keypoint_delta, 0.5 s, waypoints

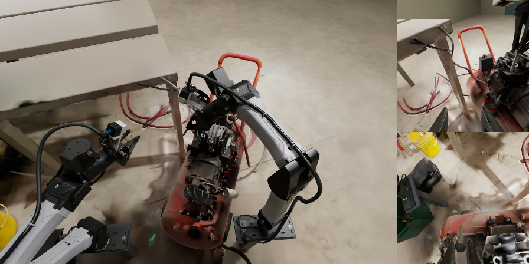R -29 621 446, -68 73 4, 37 30 88, 12. L -216 605 395, 53 22 82, 81 15 -56, 34. Camera 1363, 0 83 56, 100 0 0

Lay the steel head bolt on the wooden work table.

R486494491471454479461461462 L529526489526465478544454482
